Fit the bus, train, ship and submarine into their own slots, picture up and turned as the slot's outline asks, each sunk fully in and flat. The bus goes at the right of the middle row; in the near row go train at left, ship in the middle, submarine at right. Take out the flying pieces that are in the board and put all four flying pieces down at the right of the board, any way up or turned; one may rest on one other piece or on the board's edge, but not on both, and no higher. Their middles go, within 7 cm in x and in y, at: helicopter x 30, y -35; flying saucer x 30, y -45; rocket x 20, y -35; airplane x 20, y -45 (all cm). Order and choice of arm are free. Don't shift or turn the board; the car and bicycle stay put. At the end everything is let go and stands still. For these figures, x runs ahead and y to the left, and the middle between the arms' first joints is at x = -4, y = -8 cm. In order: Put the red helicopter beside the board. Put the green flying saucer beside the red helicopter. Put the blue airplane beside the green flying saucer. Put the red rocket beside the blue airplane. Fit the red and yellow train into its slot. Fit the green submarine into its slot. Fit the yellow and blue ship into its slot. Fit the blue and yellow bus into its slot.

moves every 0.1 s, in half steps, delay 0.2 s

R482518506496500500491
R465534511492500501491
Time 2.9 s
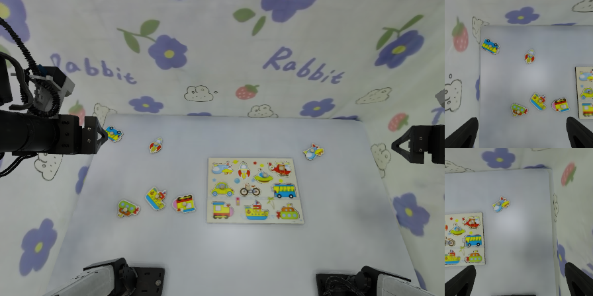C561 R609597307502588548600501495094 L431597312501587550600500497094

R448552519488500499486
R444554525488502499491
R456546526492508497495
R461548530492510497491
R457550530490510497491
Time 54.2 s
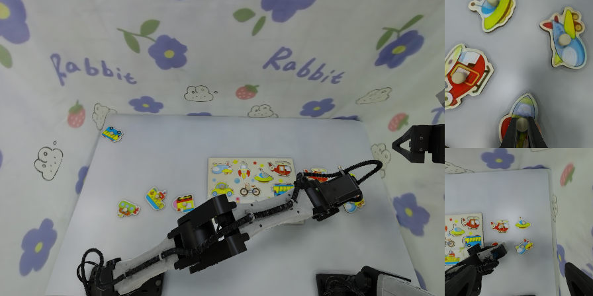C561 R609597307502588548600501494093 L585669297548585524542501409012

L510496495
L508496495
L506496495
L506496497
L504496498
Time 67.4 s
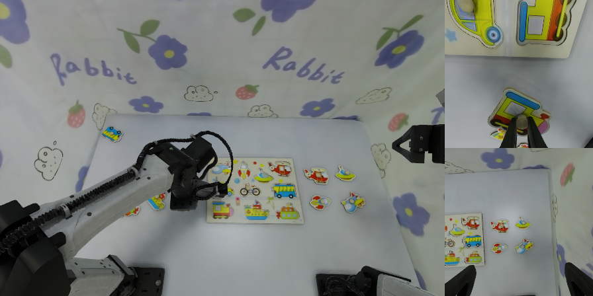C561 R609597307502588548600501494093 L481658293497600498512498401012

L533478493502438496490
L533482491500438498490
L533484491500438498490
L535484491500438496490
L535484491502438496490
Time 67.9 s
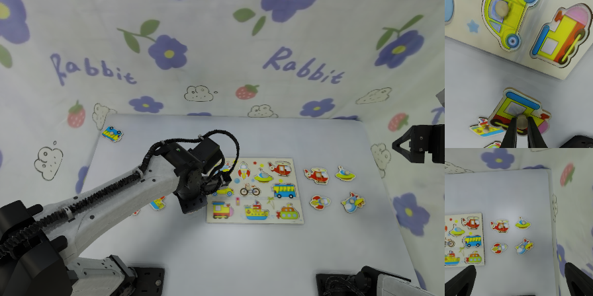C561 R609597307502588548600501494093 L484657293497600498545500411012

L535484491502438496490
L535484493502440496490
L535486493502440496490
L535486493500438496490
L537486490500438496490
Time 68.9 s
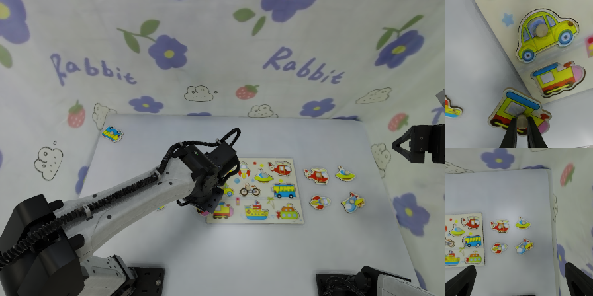C561 R609597307502588548600501494094 L492657291497600498592502460012

L541490492501438494490
L542492494501438494490
L542492496503438492490
L542494496503438492490
L542496496505440491490
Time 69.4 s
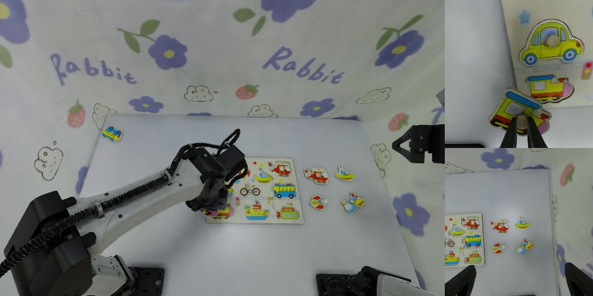C561 R609597307502588548600501494094 L495658290496600498600503491012

L544500498505440491490
L542502500505442491490
L540502502505442491490
L536498503505454489490
L532500503507458489490
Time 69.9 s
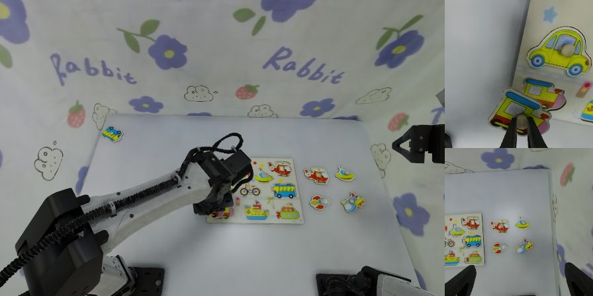C561 R609597307502588548600501494094 L498660288496600497596505528012

L530502501507458489490
L528506499505462491490
L522506496501472494490
L517504492500484496490
L515502491500490496490
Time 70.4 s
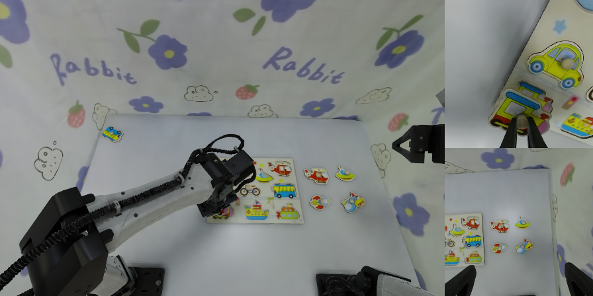C561 R609597307502588548600501494094 L500661289499600500588501548012

L515500491502494496490
L515500491
L513500491
L511500493
L506500495
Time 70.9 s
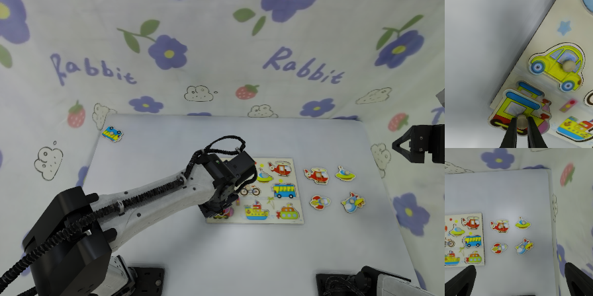C561 R609597307502588548600501494094 L501661289499600500585501553012

hold
hold
hold
hold
hold
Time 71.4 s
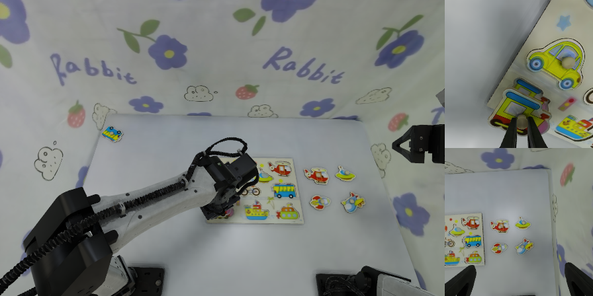C561 R609597307502588548600501494094 L502662289499600500585500553012

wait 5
L504506500
L508516497
L508516497
L508520499500502500490
L508522501
L506524501
L506528501
L504532502
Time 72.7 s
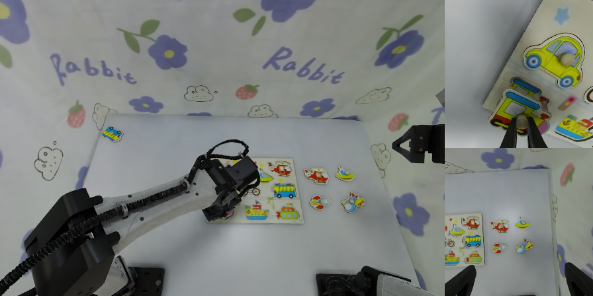C561 R609597307502588548600501494094 L503663288501600502585498552012

L504530502
L502528502
L504524502
L502522500
L500520500
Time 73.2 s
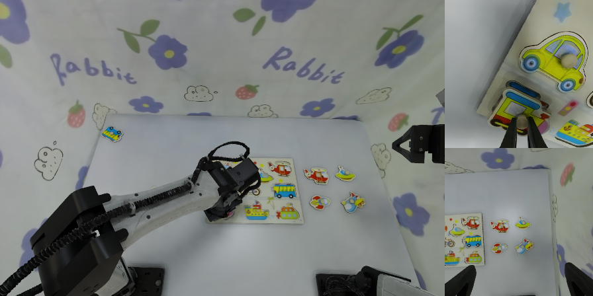C561 R609597307502588548600501494094 L504666288501600502586498552012

L498518500
L498518500
L498516498
L498518498
L498514498
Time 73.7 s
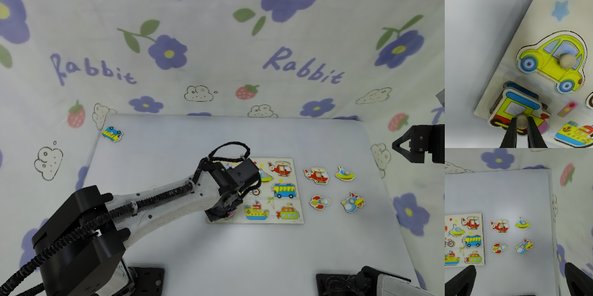C561 R609597307502588548600501494094 L505666288501600502586498552012

L498508500
hold
hold
hold
L500504500
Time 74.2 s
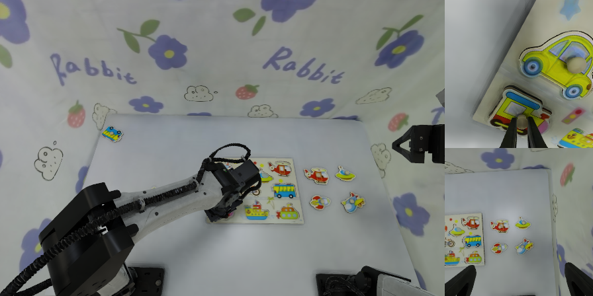C561 R609597307502588548600501494094 L504668288500600501585500552012

L500506500
L500510500
L500512500
L500508500
L500504500
L500504500
L500504500
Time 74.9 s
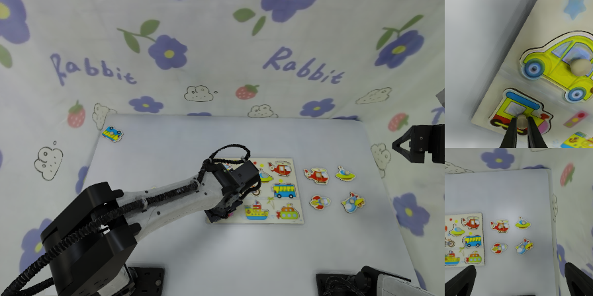C561 R609597307502588548600501494094 L504670288500600501585500552012

L500504500
L500504500
L500504500
L500504500
L500504500
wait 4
L500500502
L502496502500502498490
L502496502502502498530
L502498502502502498530
L502496502500500498523
L498494500
L498494500
L498494500
L498494500
L498494500
L498494498
L500494498
L500494498
L500494498
L500494498
L500494498
L500494500
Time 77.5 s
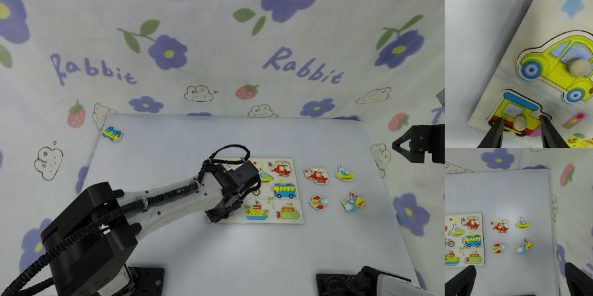C561 R609597307502588548600501494094 L505670288501600501585499552041

L502494504
L505494506
L505494508
L505496508
L505496506
L502498504
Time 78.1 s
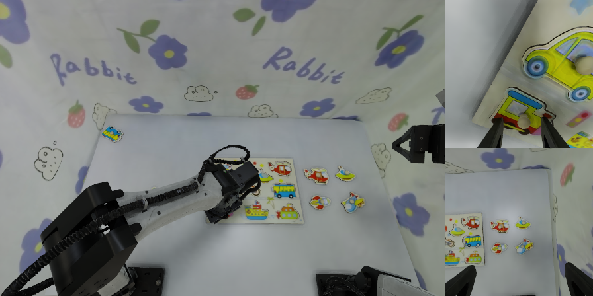C561 R609597307502588548600501494094 L504670287500600499585500552041

L502498504
L502488504
L504478504504502498500
L504462504
L500452500504502496500
L478432500506488499500
L456420498509474505500
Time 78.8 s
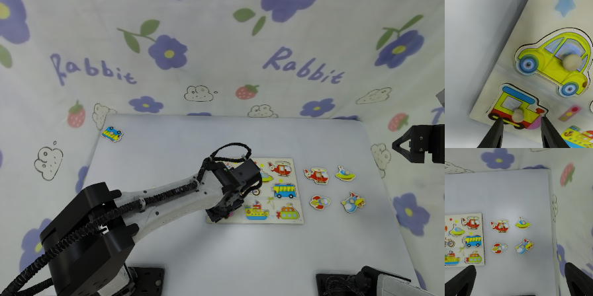C561 R609597307502588548600501494094 L506667288501600500585499552041

L427434497509464511500
L406456501511458515500
L398480504510458517500
L385502499508458521500
L383510497508456523500
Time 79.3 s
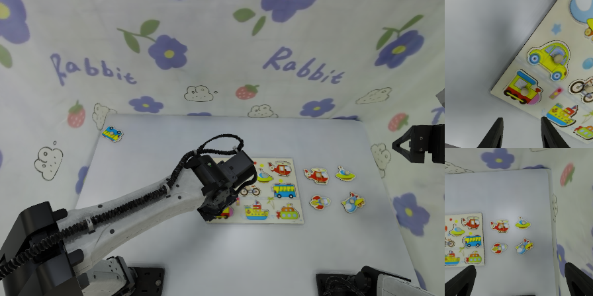C561 R609597307502588548600501494094 L498653288503600506576494564041

L391512498508460521500
L392510500508458521500
L390510501508458521500
L393510498508460521500
L389510495506460522500
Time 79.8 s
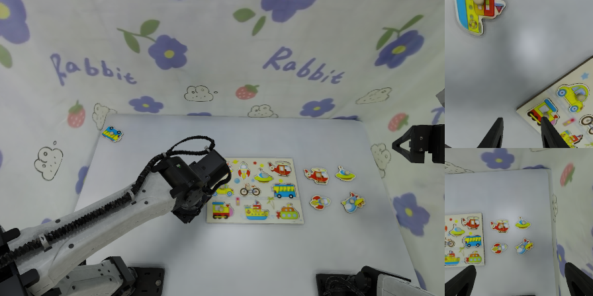C561 R609597307502588548600501494094 L482653288494599509562497579041

L387510495506460524500
L391510492504462524500
L391512490504462524500
L388512489502462524500
L392512488502464524500
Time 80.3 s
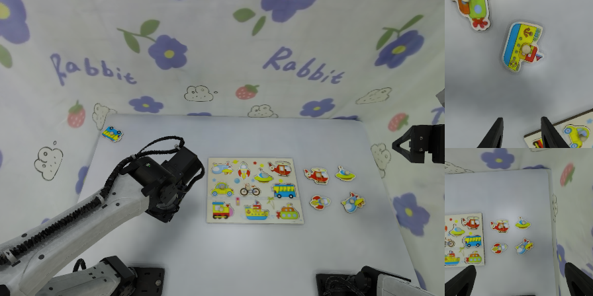C561 R609597307502588548600501494094 L464654289484598510540498592041

L392514488500464524500
L390516486498464526500
L396516484498466524500
L404520483498470524500
L418520484498474522500
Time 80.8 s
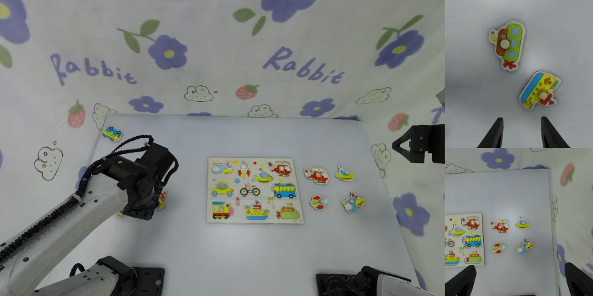C561 R609597307502588548600501494094 L446655289474597505516499599041

L427520489498478520500
L437520494500482518500
L449518495500488516500
L459524494497490514500
L467526493497492514500
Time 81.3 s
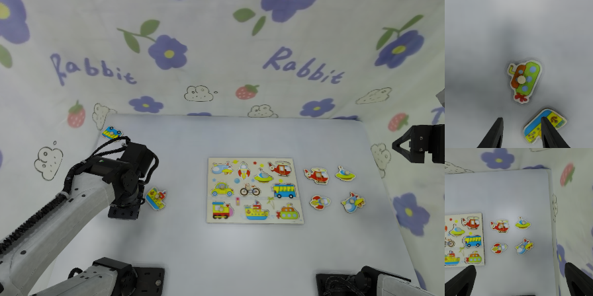C561 R609597307502588548600501494094 L436657288469595500502500600041

L469530493497492514500
L469532493495492515500
L469530493497492512500
L469530493497490512500
L471526493497492512500
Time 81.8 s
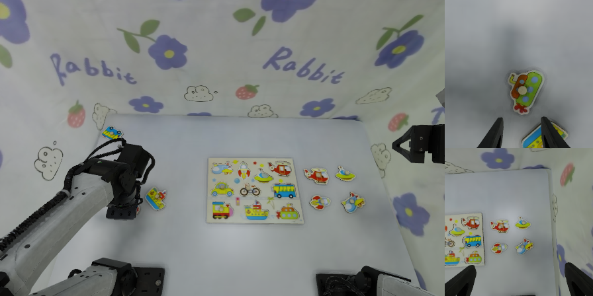C561 R609597307502588548600501494094 L433659288467594499498500600041

L475522492497494512500
L479518492497496512500
L481516490495496511500
L481516488495496511500
L481516488495496511500
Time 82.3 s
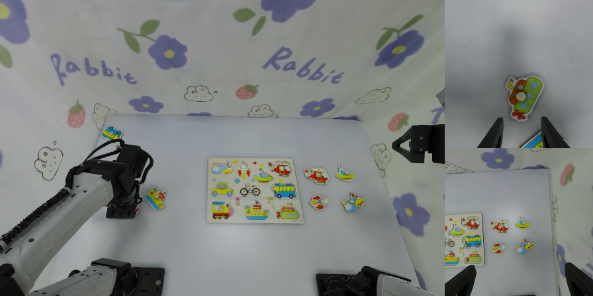C561 R609597307502588548600501494094 L432661288466594499495500600041

L483512490497496510500
L489506495499498506500
L494502501
hold
hold
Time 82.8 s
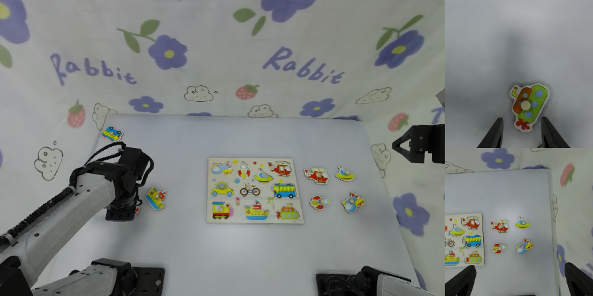C561 R609597307502588548600501494094 L430662287462592496494501600041

hold
hold
L498512500
L498522502
L496528504
L499524508
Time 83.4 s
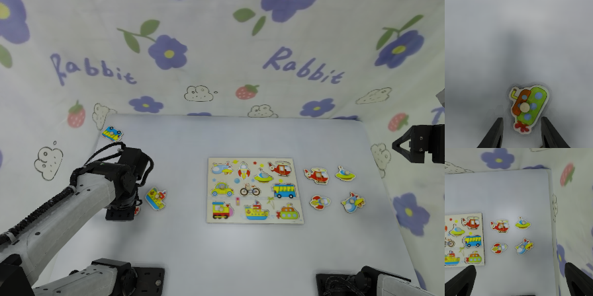C561 R609597307502588548600501494094 L429664287461592496493502600041

L499520512
L499516512
L499516510
L499516508
L501514506
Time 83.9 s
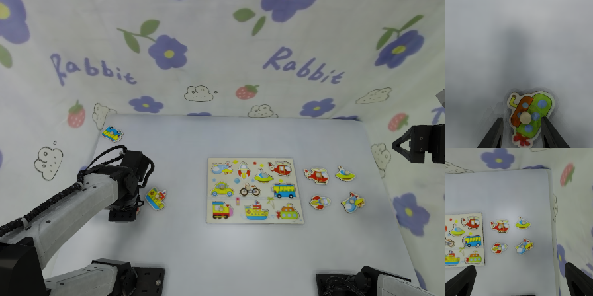C561 R609597307502588548600501494094 L428668287461592495492502600041

L501508506
L501504506
L501502506
L500502502
L502500502
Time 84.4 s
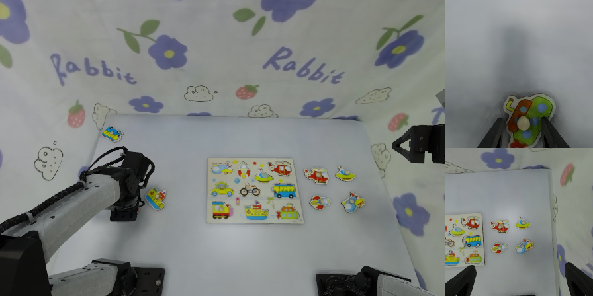C561 R609597307502588548600501494094 L428670288461592496492501600041

hold
L502500502500504500460
L502500502500502500460
L502500498498502500482
L502500500498502498490
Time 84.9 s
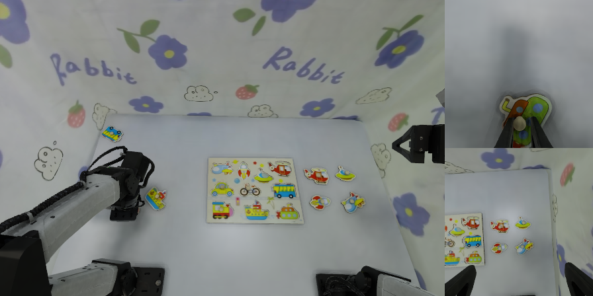C561 R609597307502588548600501494094 L428670288461592497493501600016

L502502500498500498490
L502502500500500498490
L502492500
L502484500
L502470500
L502458500
L516436500500514498490
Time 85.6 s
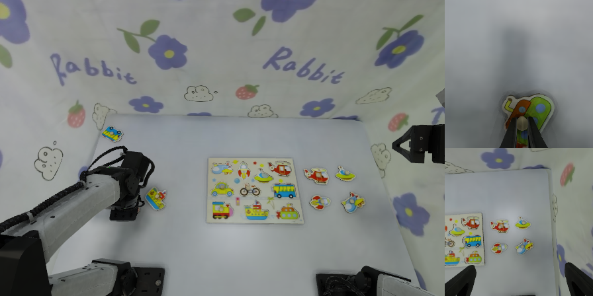C561 R609597307502588548600501494094 L428670288461592496494502600012

L531418505502528498490
L553422503504542498490
L568434498500548500490
L577454491498550500490
L578462493498550500490
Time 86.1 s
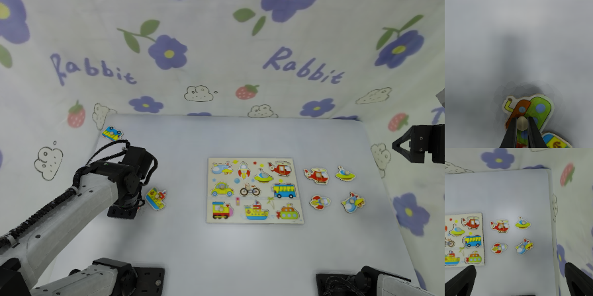C561 R609597307502588548600501494094 L435660289461592504512501599012

L580466496502548500490
L582468500504548498490
L583470504506548497490
L583472504504548498490
L585474504504548498490
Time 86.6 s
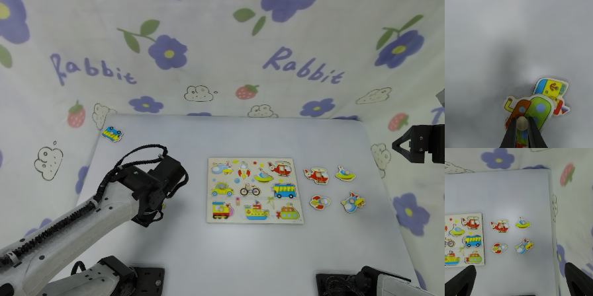C561 R609597307502588548600501494094 L449658288464592514543503590012

L587476506502548500490
L587478506502550500490
L589480510504550498490
L591478511506550495490
L596478513505552493490
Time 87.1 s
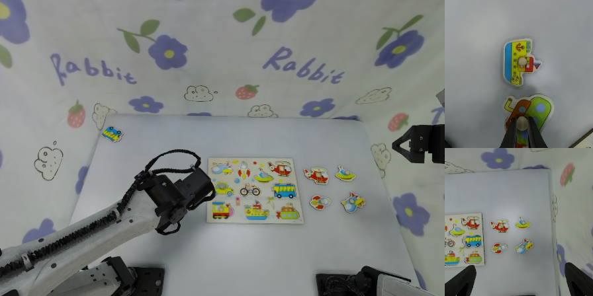C561 R609597307502588548600501494094 L466656287470592525573505568012

L602478514507552493490
L604478514507554493490
L606478514505554493490
L608478514505554491490
L610478514505554491490
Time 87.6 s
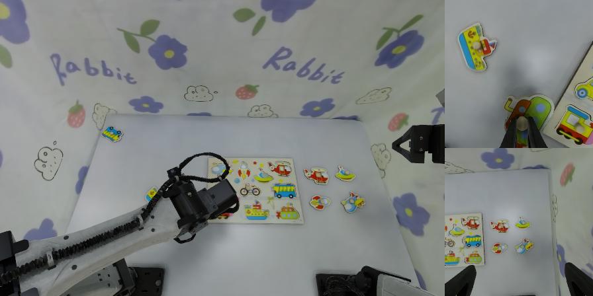C561 R609597307502588548600501494094 L481656288479592532590506543012

L612478511505556489490
L613478509505556489490
L615478507503556488490
L619478505503558488490
L621478503501558488490
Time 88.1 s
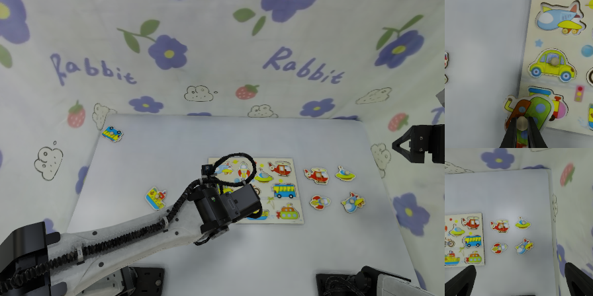C561 R609597307502588548600501494094 L497655289489592538599507511012

L621478501501560486490
L622476498499560486490
L622476496499560486490
L626474496499560486490
L626476494499560486490
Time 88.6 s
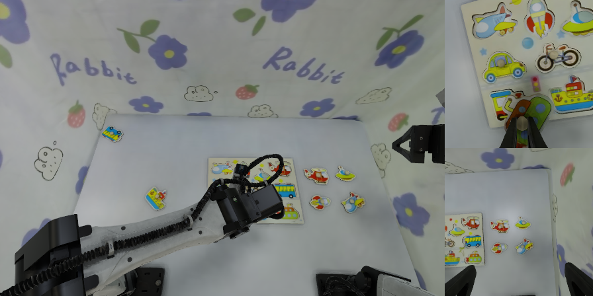C561 R609597307502588548600501494094 L515654290503593537596508473012

L626478492498562484490
L626480492498562484490
L626482490498562484490
L628484490498562484490
L625488488496560484490
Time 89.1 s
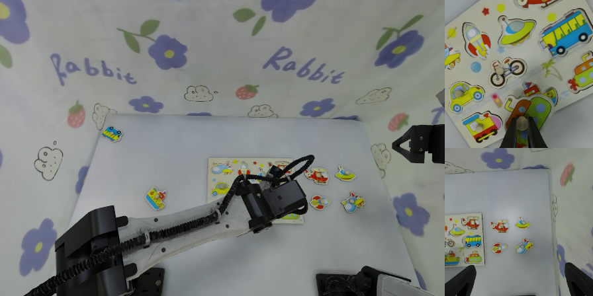C561 R609597307502588548600501494094 L532655291514594532581507442012

L599484487496546484490
L589490487496542484490
L581492486498538484490
L583494488498538482490
L579492486498534482490
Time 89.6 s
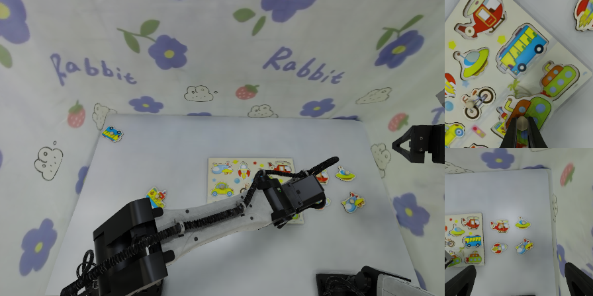C561 R609597307502588548600501494094 L544658291521594526563507423012

L569490487498528482490
L563488490498522480490
L559490490498520480490
L557492491496518480490
L553494491496516482490
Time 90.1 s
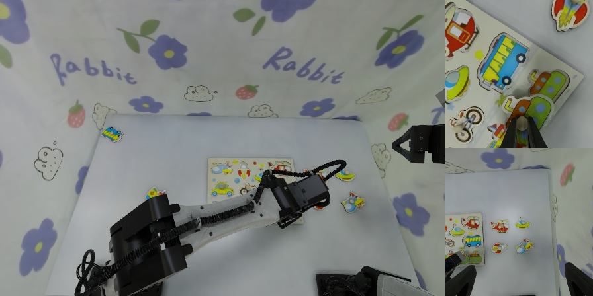C561 R609597307502588548600501494094 L549661290524595522552506415012

L551496491496516482490
L550488493498512482490
L548484495498508480490
L544480496498506480490
L544480494496506482490
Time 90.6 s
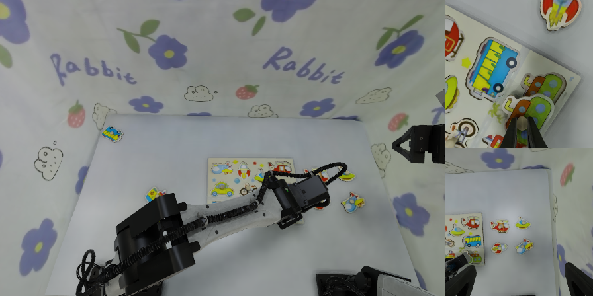C561 R609597307502588548600501494094 L551664290526595520546506412012

L540482494496504484490
L538482494496504484490
L536482495496504484490
L528484495499502488490
L518488498499502492490
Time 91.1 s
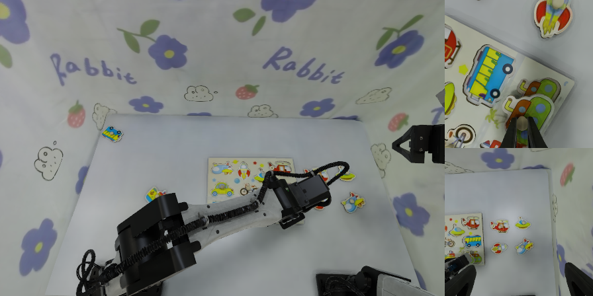C561 R609597307502588548600501494094 L553663289529594518545503411012

L510494497
L504498498
hold
hold
hold
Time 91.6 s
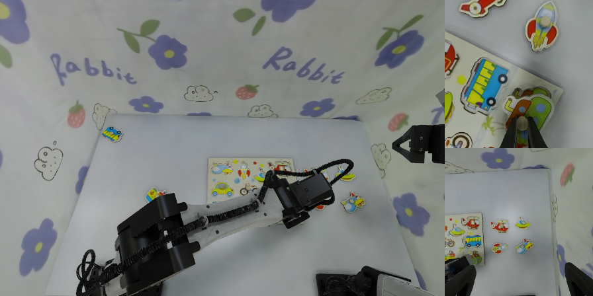C561 R609597307502588548600501494094 L556661289534592517544501410012

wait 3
L500510496
L503518494500498502490
L503518494
L503522494
L502518498
L500516500502494498490
L498520500502492500490
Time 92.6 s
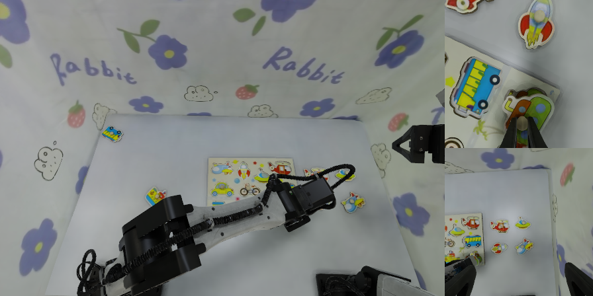C561 R609597307502588548600501494094 L557664287534593517543501410012

L496528500500492502490
L490532499500492504490
L488534501500494504490
L486526501500494504490
L484522502500494504490
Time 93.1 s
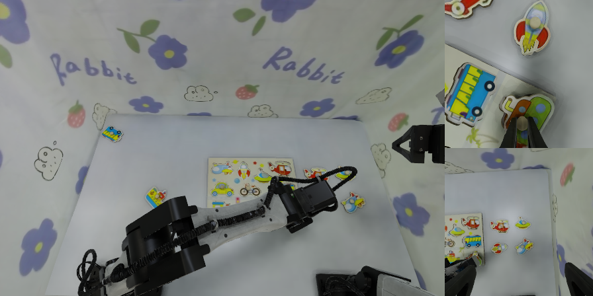C561 R609597307502588548600501494094 L560665287536592517544500410012

L484522502501494506490
L482522502501496506490
L482522502501496506490
L482520502501496506490
L484516502500496504490
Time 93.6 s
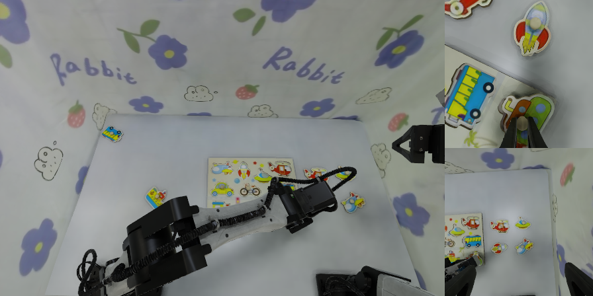C561 R609597307502588548600501494094 L560666287536592517544499410012

L490510503
L494504505
L499498506
L500496504
L498498502
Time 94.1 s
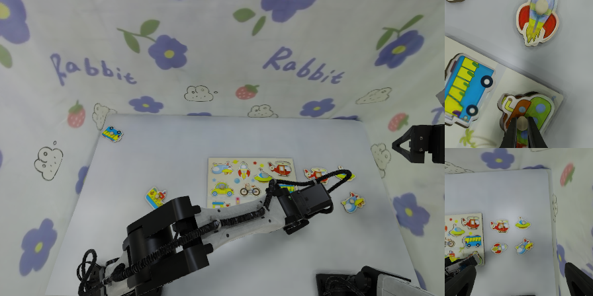C561 R609597307502588548600501494094 L558668287534593517546500411012

hold
hold
L500496502
L500494502
L500494502
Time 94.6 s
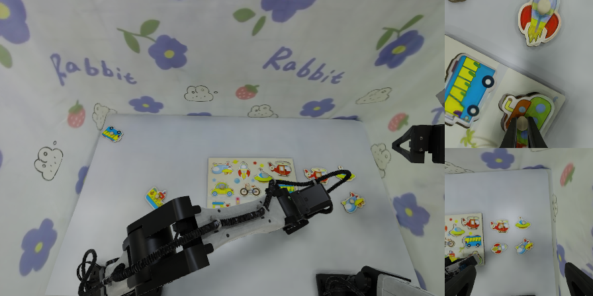C561 R609597307502588548600501494094 L558669287534593518546500411012

L500494502
L500496502
L499494508
L497494512500498500490
L499494510
L501494508
L501494508
L501494508
L501494508
L501494508
L501494508
L501494506
L500496504
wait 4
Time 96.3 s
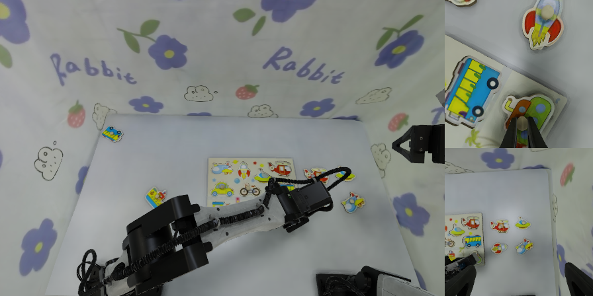C561 R609597307502588548600501494094 L558668288534592518546500411012

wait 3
L500502498
L498504498
L498506498
L498508498
L498510498500500502490
L498514498
L496516496
L496516496
L496516496
L496516496
L496516498
L496516498
L496516498
L498514498
L500508498
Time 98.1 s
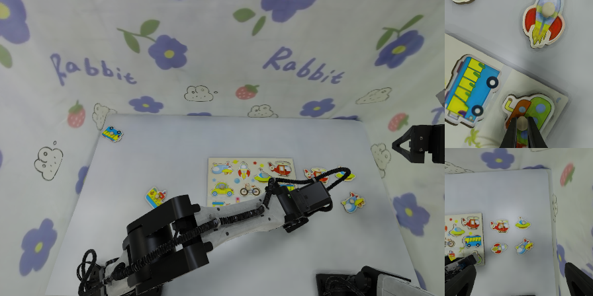C561 R609597307502588548600501494094 L557669288533593518546500411012

L500504498
L498504498
L498504498
L496504498
L496504498
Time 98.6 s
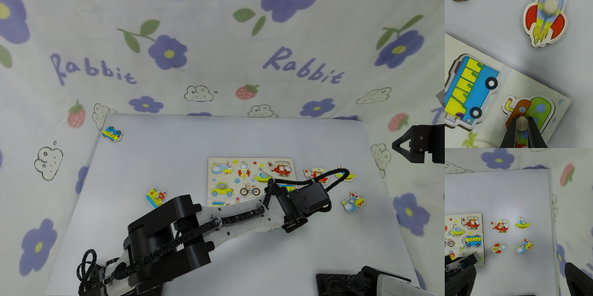C561 R609597307502588548600501494094 L557669288534592518547500411012

L496504498
L496504498
L496504498
L496502500
L496502500
L496500498
L498498498
L498498500498500502530
L498498500498500502530
L498498500498500502522
L499498494
L499498492
L501498492
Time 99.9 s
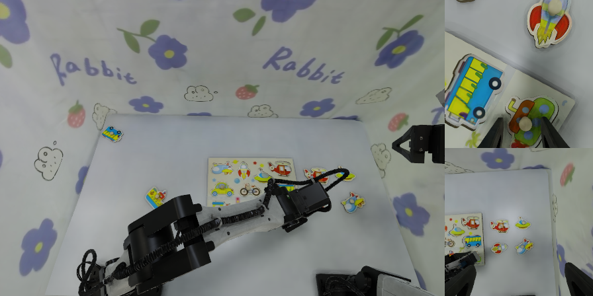C561 R609597307502588548600501494094 L557669289533592520547502412040

L503482494498502498500
L508466497499500494500
L510444499501500488500
L514424503504500484500
L496398504503500486500
L480372504501500488500
L456370506501502490500
L441378514501500488500
